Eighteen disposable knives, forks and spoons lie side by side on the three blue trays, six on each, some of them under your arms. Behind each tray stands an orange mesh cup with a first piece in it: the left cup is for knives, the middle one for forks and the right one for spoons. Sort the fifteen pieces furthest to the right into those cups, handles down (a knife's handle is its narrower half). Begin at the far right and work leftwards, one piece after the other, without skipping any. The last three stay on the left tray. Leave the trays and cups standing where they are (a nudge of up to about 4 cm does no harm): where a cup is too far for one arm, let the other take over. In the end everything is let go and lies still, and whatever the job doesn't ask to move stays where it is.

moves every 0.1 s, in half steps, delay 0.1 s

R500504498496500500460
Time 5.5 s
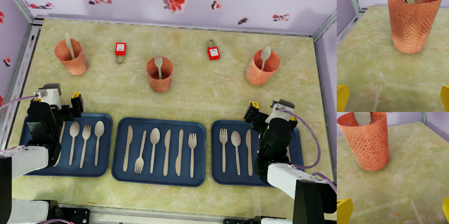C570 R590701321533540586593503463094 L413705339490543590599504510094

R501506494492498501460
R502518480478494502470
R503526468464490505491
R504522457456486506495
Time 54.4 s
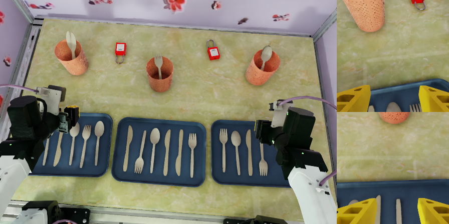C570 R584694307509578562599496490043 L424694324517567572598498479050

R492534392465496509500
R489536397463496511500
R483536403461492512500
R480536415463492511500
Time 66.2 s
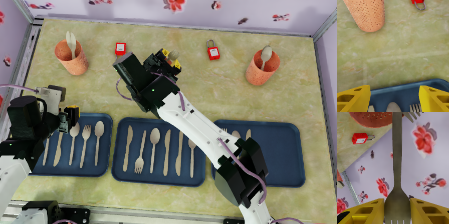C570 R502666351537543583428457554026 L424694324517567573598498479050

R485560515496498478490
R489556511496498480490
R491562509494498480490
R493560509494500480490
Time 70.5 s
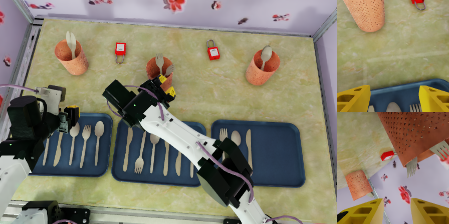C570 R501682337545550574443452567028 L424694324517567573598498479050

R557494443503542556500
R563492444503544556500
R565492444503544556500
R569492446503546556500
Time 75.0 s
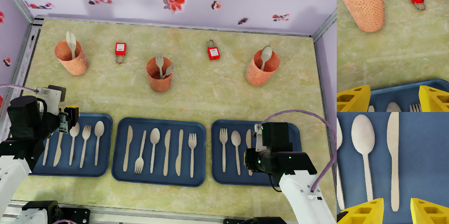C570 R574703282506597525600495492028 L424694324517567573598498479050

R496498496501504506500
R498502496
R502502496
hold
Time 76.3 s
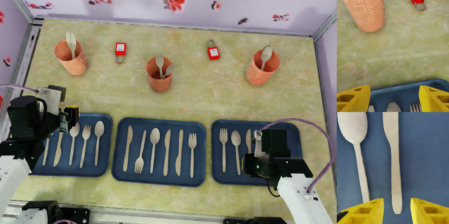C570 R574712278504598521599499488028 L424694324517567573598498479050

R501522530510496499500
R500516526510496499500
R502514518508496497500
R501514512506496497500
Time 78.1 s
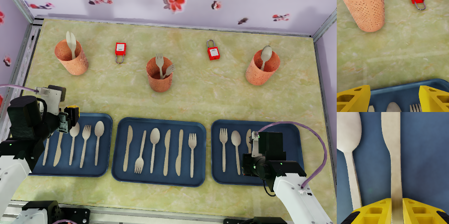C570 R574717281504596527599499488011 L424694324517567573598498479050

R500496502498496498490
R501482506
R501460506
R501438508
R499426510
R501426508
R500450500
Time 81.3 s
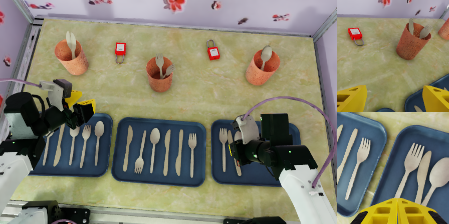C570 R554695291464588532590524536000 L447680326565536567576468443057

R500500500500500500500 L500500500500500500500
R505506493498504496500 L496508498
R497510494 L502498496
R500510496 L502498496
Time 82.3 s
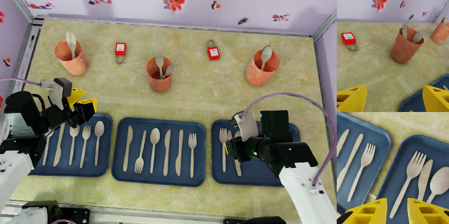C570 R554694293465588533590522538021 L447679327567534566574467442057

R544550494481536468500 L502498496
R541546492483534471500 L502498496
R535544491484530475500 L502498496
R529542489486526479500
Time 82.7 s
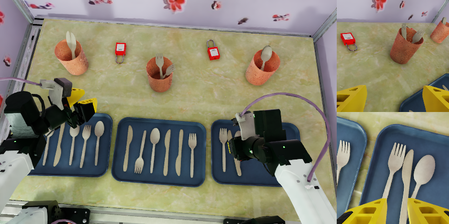C570 R559697293484593532597509523021 L448679326567534566574467442057

R523542488486522481500
R519538488486518483500
R511538485487512487500
R505538484485506491500
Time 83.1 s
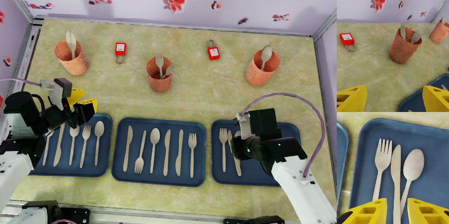C570 R562700292493595530599503515021 L448679326568534566574467441057

R501536484487504493500
R501532486487504493500
R501528486490504495500
R503526488491504495500
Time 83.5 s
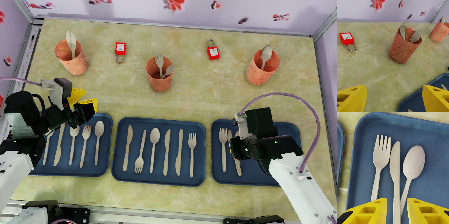C570 R561701292495596527599501514021 L448679326568534566574466441057

R503522488492504497500
R503524488492504497500
R503522488492504497500
R503520488494504497500
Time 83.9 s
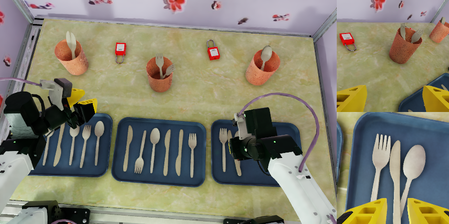C570 R561702292495596526599501514021 L448679326568534566574466441057

R503514492
R502508496
hold
hold
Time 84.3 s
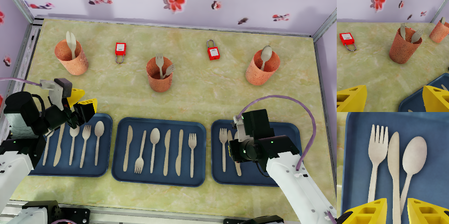C570 R562704290497597523599500512021 L448679326568534566574466441057

R498500504
R498498504
R498498504
hold
hold
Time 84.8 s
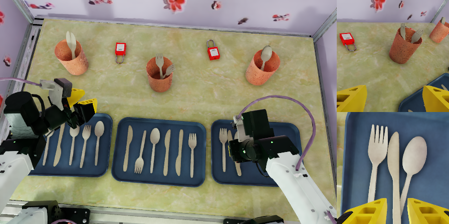C570 R562704290497597524599500512021 L448679326568534566574466441057

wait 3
R502506478500500500507
R506510455500500500507
R507514441
R507506445
R506504453
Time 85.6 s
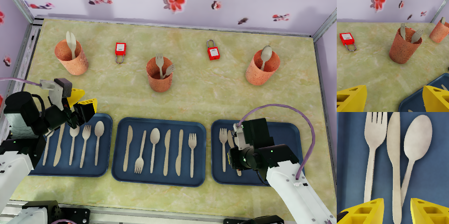C570 R562707284497597522599500513028 L448679326568534566574466441057

R506510457
R505512463502504500500
R505514469
R504514482
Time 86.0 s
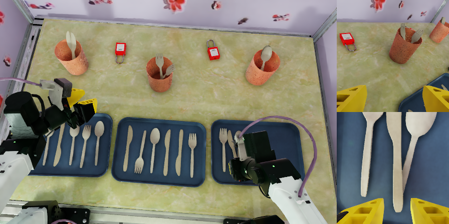C570 R563710277497597522599500512028 L448679326568534566574466441057

R503514490
R502508500
R500506504506502501500
R499506508506502501500
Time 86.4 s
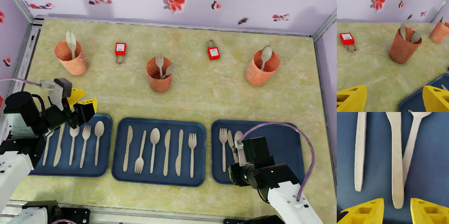C570 R563713274498598521599500512028 L448679326568534566574466441057

R501510506
R500512504
R500512504
R500510504
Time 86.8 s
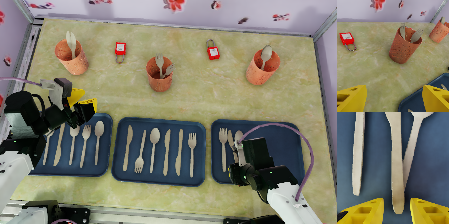C570 R563715274498597523599500511028 L448679326568534566574466441057

R500506504
R500504502
hold
hold
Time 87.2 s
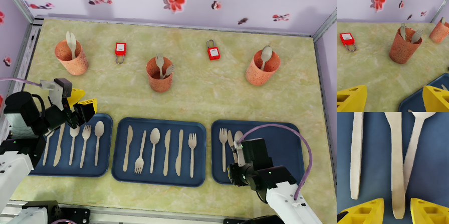C570 R563716275497597524599500511028 L448679326568534566574466441057

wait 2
R504502500
R504502500
R504500500500500500472
R504500502500500500472
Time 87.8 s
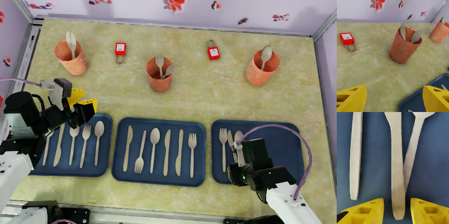C570 R563716274497597524599500511019 L448679326568534566574466441057

R504500502500500500489
R504500502500500500489
R504500500500500500489
hold
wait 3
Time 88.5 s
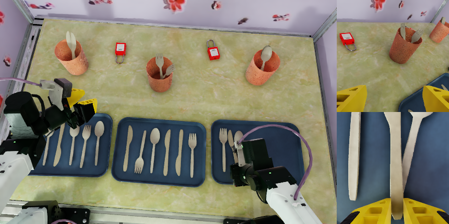C570 R564716275498597524599500510012 L448679326568534566574466441057

hold
hold
hold
hold
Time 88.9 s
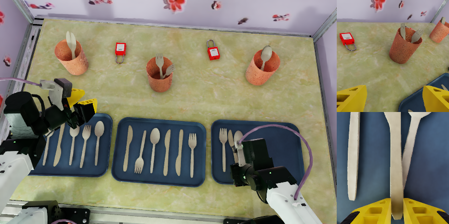C570 R564716275498597524599500511012 L448679326568534566574466441057

R498496500
R498492500
R498482500
R496474500
R496458500
R496442504
R497430508
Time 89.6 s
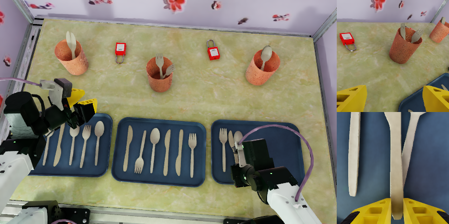C570 R564715274498597523599500511012 L448679326568534566574466441057

R497430506
R498450498
R498468496
R499480494
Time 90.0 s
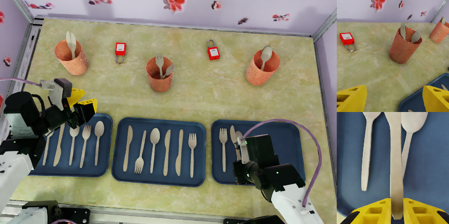C570 R564708275497597525599500511012 L448679326568534566574466441057

R498480500
R496478504
R497478506
R497480506
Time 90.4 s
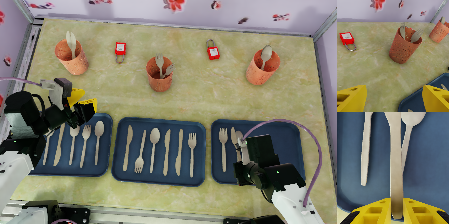C570 R564707274498597523599500511012 L448679326568534566574466441057

R498488504
R498496500
hold
hold
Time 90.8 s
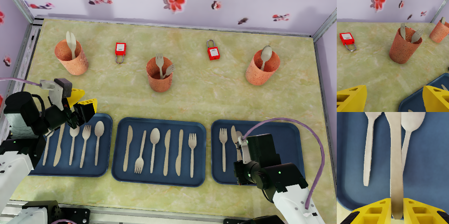C570 R564705275498597524599500511012 L448679326568534566574466441057

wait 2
R487494509503492506490 L504498502502502498500
R475490516505486510490 L508496501502504496500
R456480528510474519490 L526482500507516485500
R441478533510462525490 L542468498510528475500
R431474540513454531490 L558456495513540467500
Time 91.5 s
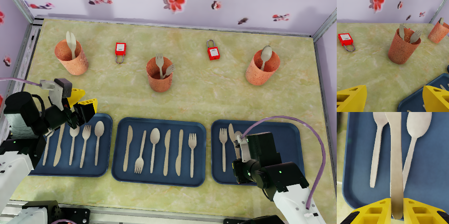C570 R561703277493596526599504515012 L449678326570532564572465439057

R424472545517450535490 L565450490515546463500
R422468549519448536490 L567444486517550462500
R422464549521448536490 L571440482519552462500
R422460549524448538490 L568428470523554466500
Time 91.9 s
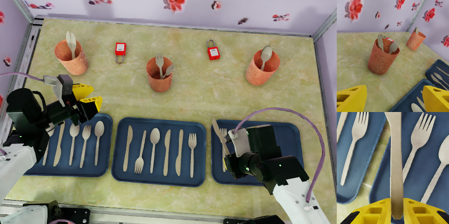C570 R552699282473593527592516535012 L456673326583516553554458427057

R422458547525448538490 L561414460527554467500
R424458545528448540490 L558418457528554471500
R424456547528448540490 L560432456524556476500
R424454549528448542490 L570462476518550482500
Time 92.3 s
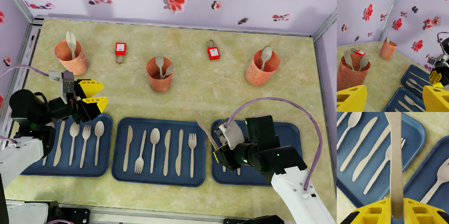C570 R544695287456586526581525553012 L463665322593500536532458415057

R424452551528448542490 L574478497519544488500
R426450549528448542490 L574484517525530492500
R428450547528450544490 L571490528532518493500
R428452545528450544490 L567478506530514495500
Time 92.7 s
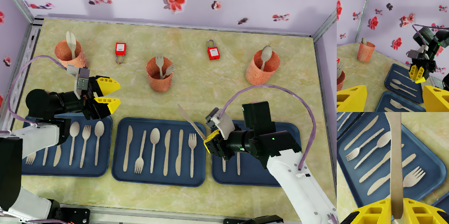C570 R533689295435573520560533573012 L475664320599491512508462408057

R427454541528450546490 L565464488526516494500
R427454539528450546490 L549464486522510494500
R427452535528448548490 L534468495518506494500
R427454537526450548490 L518476504514500495500
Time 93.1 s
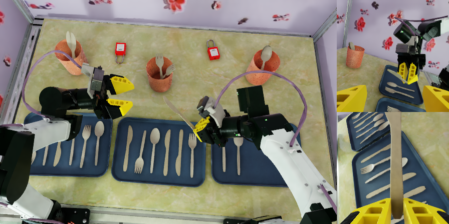C570 R524684303420559512538534586012 L483662318599490502499470405057

R431458534524454544490 L513476509512498495500
R448470523519464536490 L513478509510498495500
R458480520515472529490 L513480509510498495500
R465490517510478523490 L513480509510498495500
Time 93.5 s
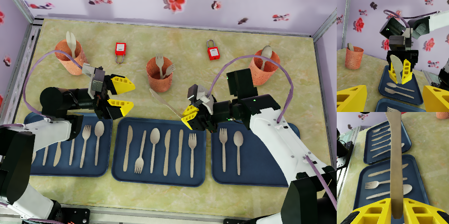C570 R515679310411545502517529594012 L483661317599490501498471404057

R468496521506482518490 L513480509510498495500
R471502517503484516490 L511484509508498495500
R479504510501488514490 L507492507
R483506508499490512490 L503500506
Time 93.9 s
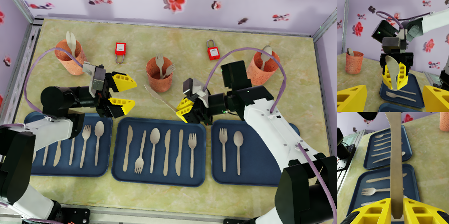C570 R511677314409541498510525596012 L485658318599488501498476403057

R483508508499490510490 L500504504
R481506512501490510490 L500506504
R481508510499490510490 L500508502
R484510505499490510490 L500508502
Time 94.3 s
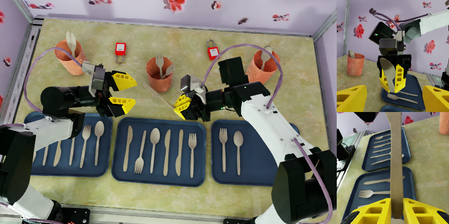C570 R510677317408540498508524597012 L485658318599487502498476403057

R488512501497492510490 L500506502
R490512497497492508490
R491510495497492508490
R491510495497492508490
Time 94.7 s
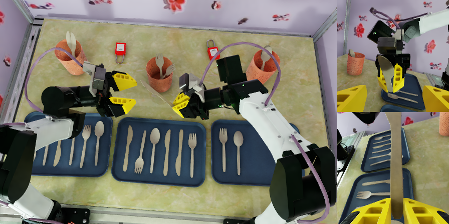C570 R509677318408540497507524597012 L485658318599487502498476403057

R491510495497494508490
R491510495497494508490
R493510495497494506490
R496508496499496506490
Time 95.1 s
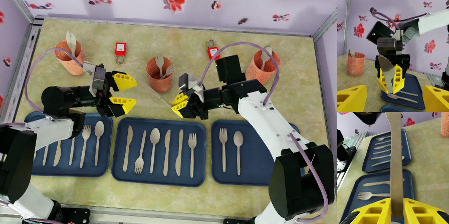C570 R508678318408538495505525597012 L485658318599487502498476403057

R498504498
hold
hold
hold
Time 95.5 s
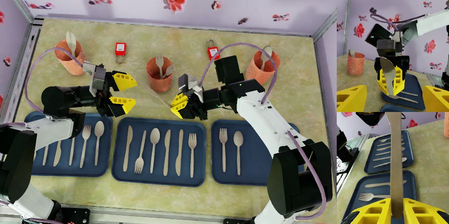C570 R507678317407536494503526597012 L485658318599487502498476403057

R502504498
R502504498
R502504496
hold
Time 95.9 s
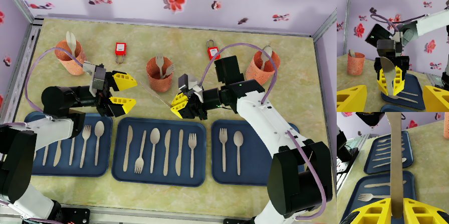C570 R507678318407536494503525597012 L485658318599487502498476403057

hold
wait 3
L516500503
L531500505
L531502505
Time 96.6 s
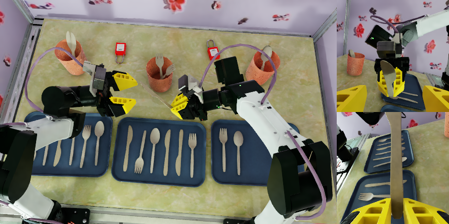C570 R507679317407536494503526597012 L486658318599487501498476403057

L531506509
L525510514494494503500
L526508516494494503500
L523508514494494503500
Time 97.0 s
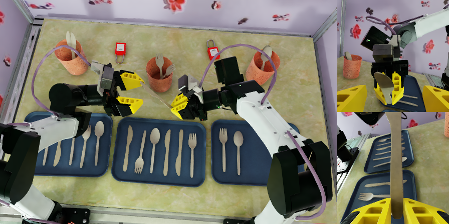C570 R507679317407536494503526597012 L490657318599487499496477403057

L519508512496494502500
L517508513496496502476
L519508512498496502476
L519506512498496500487
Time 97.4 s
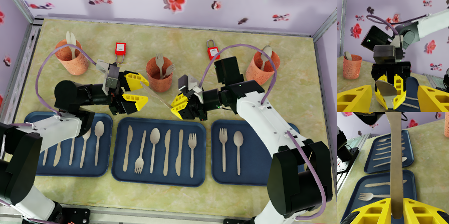C570 R507679317407536494503526597012 L493657319599487500497477403041

L515508509
L509508507
L505506508
L505506506
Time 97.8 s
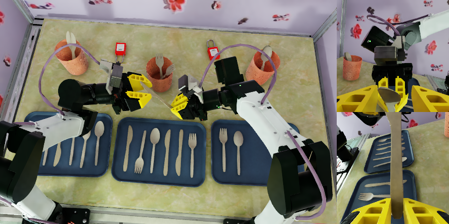C570 R507679317407536494503526597012 L495658319599487500497476403034

L505506506
L502506504
L502504504498498502466
L500502502498500502466
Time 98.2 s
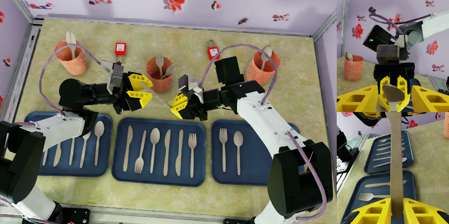C570 R507678317407536494503525597012 L495658320599487501498476403025

L500500502498500500485
L500500500500500500485
L500500500500500500485
hold
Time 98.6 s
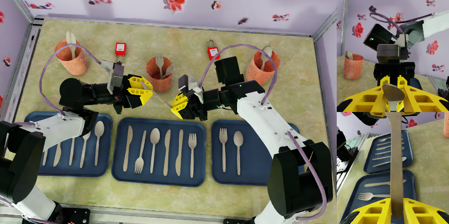C570 R508679317407536494504525597012 L496659320599488501498475403016

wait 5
R500498500498500500522
R500498500498500500522 L500498500
R500498500498500500518
hold
L494500505500498502490
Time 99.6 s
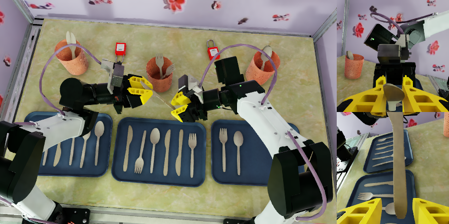C570 R508679317407537494504525597032 L496659320599488502499475403016

R502498500 L489500509498496504490
R514494499500498500500 L470504527497488510490
R528490495498496500500 L453504540497480514490
R550484496496498498500 L436500550500474518490
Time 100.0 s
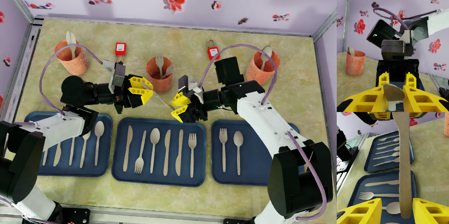C570 R508679317407537493503526596032 L495662322600491504501472404016

R568480496494500497500 L428492551502472518490
R582494501487508487515 L428494547502474520490
R585506502480514480515 L430500544500474522490
R583522503475522472508 L427502541498474522490
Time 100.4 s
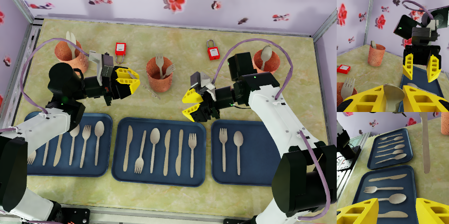C570 R517674317408538495506528596043 L485663332598500518518472406016

R581534507473528464500 L427500539498474522490
R577538507472532460500 L427492537500474520490
R573538505472536458500 L427484537504476520490
R570536500470540459500 L427478535506476520490
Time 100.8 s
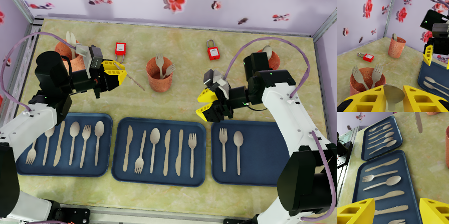C570 R528677318413550501522536591046 L474665340594512533535472410016

R572542496468544459500 L425472533508476519490
R572548494468546459500 L424468531508478519490
R572552496470548459500 L426468531508478519490
R572552496472548458500 L427466533506478520490
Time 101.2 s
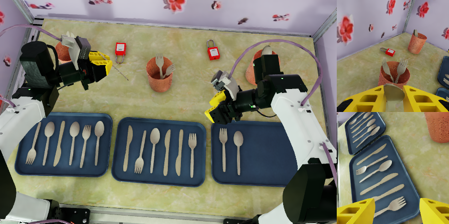C570 R536680316424564508544542580046 L463665348587521545549477416016

R570550496474548458500 L426468531506478520490
R570550496476550458500 L426470531506478522490
R570550496476550458500 L424474531504478522490
R570548496478550458500 L425478533502478522490
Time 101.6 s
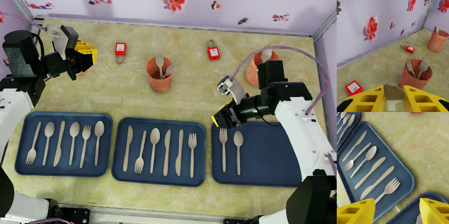C570 R543684313438577512565542563046 L452662355577529556562485423016

R572548496478552458500 L425482535500478520490
R570548494478552458500 L425492537498478520490
R570548492480552458500 L425502537496478520490
R570546492480552458500 L423510537492476521490
